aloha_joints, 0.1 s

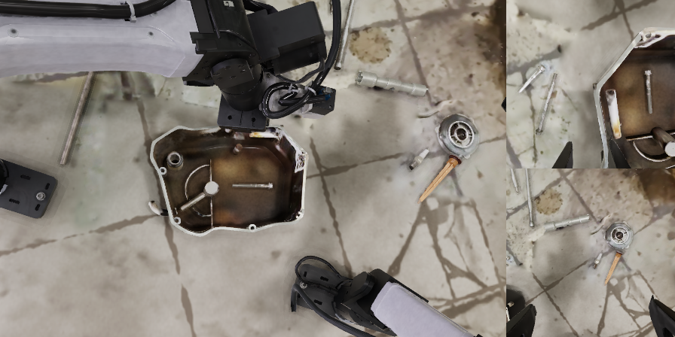R joints -14 78 99 -85 -5 -11, 274 -359 311, 45 -1 -89, -1 -100 0, 92. L joints -56 106 85 -52 8 22, 217 -44 125, 7 -33 -94, -98 -19 -1, 26. Camera 2 0 698, 23 -11 -97, 31 -93 18
[-0.976, 1.841, 1.486, -0.906, 0.134, 0.392, 0.28, -0.238, 1.358, 1.720, -1.481, -0.093, -0.200, 1.00]

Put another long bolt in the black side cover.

[-0.885, 1.915, 1.595, -0.969, 0.214, 0.623, 0.28, -0.238, 1.358, 1.720, -1.481, -0.093, -0.200, 1.00]
